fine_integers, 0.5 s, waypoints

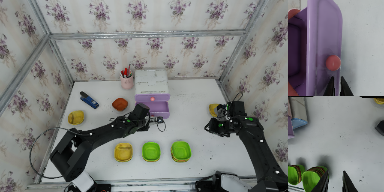R 246 -291 152, 40 25 -88, -18 -92 -35, 27. L 336 23 111, 59 -36 -72, -79 -8 -60, 12. Camera -129 51 877, 64 -2 -77, -3 -100 0
24618,-29075,15166,-27521,3526,-5451,2651,33623,2330,11134,-19058,19899,-10689,1211

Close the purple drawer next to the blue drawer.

24628,-29022,15060,-27526,3491,-5442,2700,41826,2303,12934,-19068,19247,-11216,1198
